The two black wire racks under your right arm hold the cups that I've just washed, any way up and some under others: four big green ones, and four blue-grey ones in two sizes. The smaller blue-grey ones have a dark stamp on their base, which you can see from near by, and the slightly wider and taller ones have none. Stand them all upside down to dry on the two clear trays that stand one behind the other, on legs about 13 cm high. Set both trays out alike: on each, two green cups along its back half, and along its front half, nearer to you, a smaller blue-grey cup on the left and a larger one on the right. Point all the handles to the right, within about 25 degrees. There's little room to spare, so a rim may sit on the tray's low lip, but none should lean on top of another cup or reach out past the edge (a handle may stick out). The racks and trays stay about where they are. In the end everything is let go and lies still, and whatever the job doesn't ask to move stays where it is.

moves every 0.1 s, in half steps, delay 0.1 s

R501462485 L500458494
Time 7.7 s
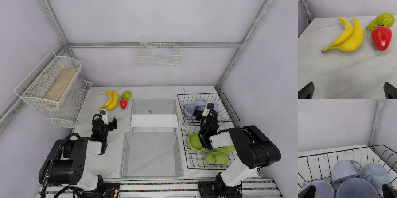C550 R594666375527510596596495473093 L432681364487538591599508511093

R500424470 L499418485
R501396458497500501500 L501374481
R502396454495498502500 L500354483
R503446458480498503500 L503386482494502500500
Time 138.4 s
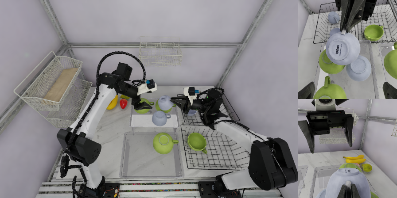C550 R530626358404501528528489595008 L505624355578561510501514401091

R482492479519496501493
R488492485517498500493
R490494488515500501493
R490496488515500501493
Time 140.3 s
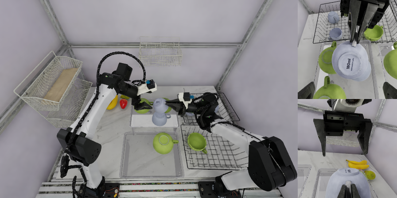C550 R523627353402499522521477595008 L505625355578561509501514401091

R503490499
R503490499
R501490496
R501492496
R501490496
R501492496
R501490496
R501490496
R501490496
R501490496
R501490496
R501490496
R501492496 L515510499497498497500
R501492496 L531520497493496495500
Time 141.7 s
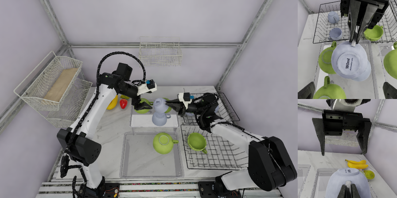C550 R523627353403498523522477595008 L505625355578561509501513401091

R501494496 L541522498494496493500
R501494498 L539506504501494492500
R501494498 L528488510507494492500
R501496498 L521484512509492493500
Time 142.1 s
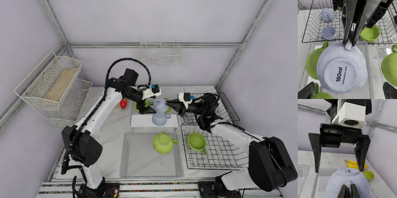C550 R524627353403498523522476594008 L510632353578562504500506400091

R501496498 L517480513511494493500
R501496498 L515484510508494495500
L511480510510494495500
L512482509510494497500
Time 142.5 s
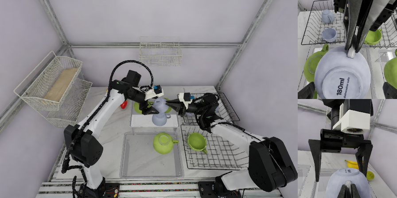C550 R524627353403498523522476594008 L514634354580560504501506400091

L510486508510496497500
L512486507509496499500
L508488507509496499500
L504486506506494500500
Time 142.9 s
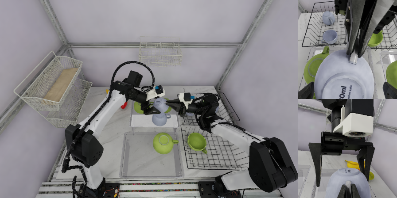C550 R524626352403498523522476594008 L516634354580559505501507400091

L502488505506494500500
L500486506506494500500
L498486506506496500500
L498486506506496500500
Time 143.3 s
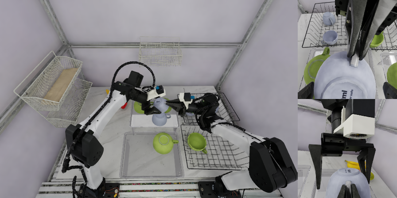C550 R524626352403498522522476594008 L517635355581559506502507400091

L498486506506496500500
L498486506506496500500
L499486504506496500500
L498486506506496500500
L498486506506496500500
L499486504506496500500
L499486504506496500500
L498486506506496500500
L496486505506496500500
L497486503506496500500
L496486505506496500500
L498486506506496500500
L499486504506496500500
L497486503506496500500
L496486505506496500500
L496486505506496500500
L496486505506496500500
L496486505506496500500
L497486503506496500500
L499486504506496500500
L497486503506498500500
L497486503506498500500
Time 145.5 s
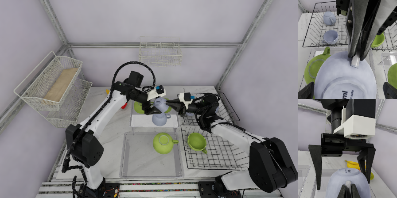C550 R524626352403498523523476594008 L517635355580559506503507400091

L497486503
L497486503
L497484501
L497482501
L497482501
L497482501
L497482501
L497482501
L497482501504498500460
L497482501504498500460
L497482497503500499460
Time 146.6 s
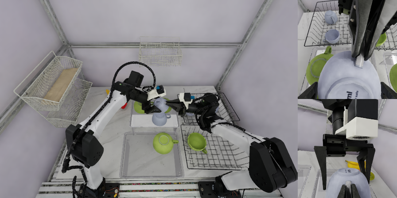C550 R524626352402498522522476594008 L517635356580560508503508400081

L497482497503500499460
L499482497503500499460
L499482497
L497482497
R501500503500502500519 L497482497
R501500503500502500519 L497482497
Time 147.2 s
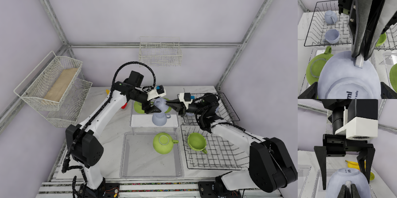C550 R524626352402498522522476594009 L517635355579560508503508400081

R501500503500500500515 L499482497
L501478498506500496490
L502476501506500496490
R499504497 L502476501506502496490
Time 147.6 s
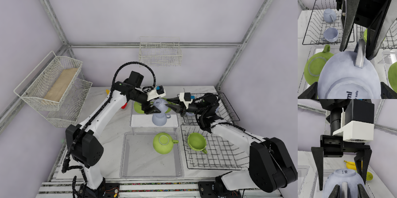C550 R524626353403497523523475594026 L516636355579561507504507400081

R522504491 L502476501506502496490
R547506488498500499500 L502476501506500496490
R565512486494504500500 L501476503508500495490
R571524486488508498500 L501476503508502495490
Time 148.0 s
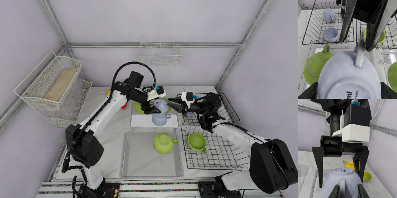C550 R527624353403496524524473593026 L516636355579561507504506400081

R562540493477514500506 L480474501504494508490
R555554501468522501506 L458472499499488519490
R550566510459530502500 L439474497496482528490
R551570519454538502500 L427488494491480535490
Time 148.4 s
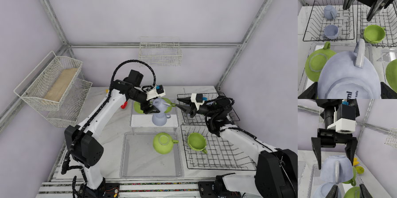C550 R537625352406496534534475591031 L514633354575565509506506400081

R554570526452542502500 L418514491485478539490
R557576532450546503500 L409530492484478543490
R558580532449548505500 L407546491481478544490
R557584532447548504500 L409552492483480545490
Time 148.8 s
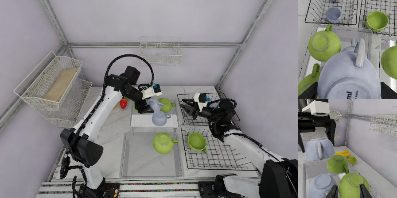C550 R545629355415501552552488585031 L504633352562578512515503401081

R559584530447548504500 L417560493485482541490
R562582529449550505500 L424566493487484536490
R562586527449550505500 L438576494490488528490
R563588526449550505500 L451578495492490521490
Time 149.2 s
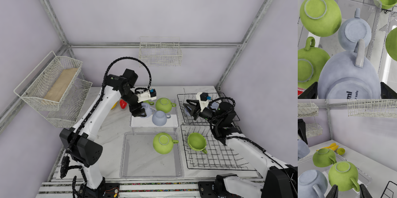C550 R551634360427509568568500573031 L495639351547588510522500402081

R564588524451550505500 L469542503502494511490
R563584521451550505500 L482510513509496503490
R563580519454550504500 L487490517511496500490
R561576518456550505500 L490488511509496499490
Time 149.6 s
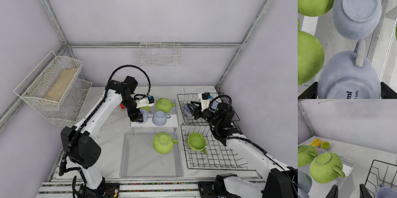C550 R561643365448523582585514550031 L490650349538592506525496403081

R559568520457548506500 L487494506
R558560522459548506500 L488496504
R557560525459548506500 L488498504
R556564523459548506500 L488496504
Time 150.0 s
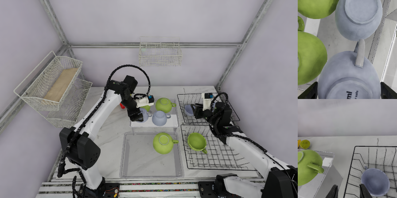C550 R569650368466536587594521528031 L490649349539592508525498403081

R554568520458548504500 L488496504
R553568518458548504500 L488496504
R554566516460548504500 L488496504
R555566514460550504500 L488496504
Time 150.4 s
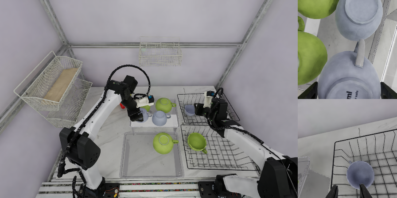C550 R578656373488551585597525499031 L490649349539592508525498403081

R554568509460550504500 L490498503
R554568509459550506500 L493498502
R555568508459550506500
R557568506458550504500
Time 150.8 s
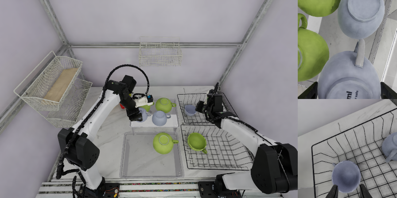C550 R586662377506564577593524473031 L489649349538592509526499403081

R557570502458550504500
R563570498458552504500
R566572495456552503500
R567572493456554503500
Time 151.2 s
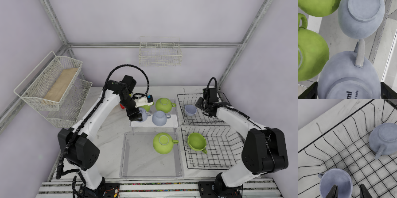C550 R592668382521574564584520449031 L489649349538592510526499403081

R547560481465540502500
R543560475465536502500
R540556472465534502500
R542554484466534500500
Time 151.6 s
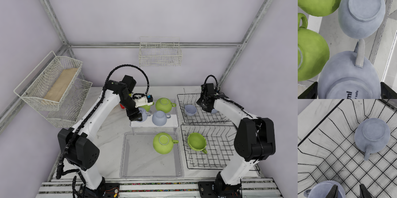C550 R598672384530581550573514433031 L489649350538592510526499403081

R534550476470526500500
R531550469470524500500
R527546467472522500500
R528542476475520499500
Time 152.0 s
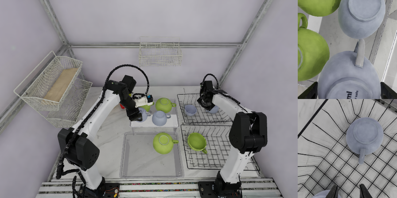C550 R602675386534585540565510425031 L489649350538592510526499403081

R529544474475520499500
R528544472475520499500
R527544474475520499500
R525542473475516499500
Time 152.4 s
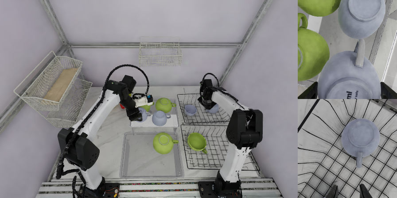C550 R604677387536587534559507420031 L489649350538592510526499403081

R519538471477512498500
R516536468479510499500
R514532467482508497500
R513532471482506497500
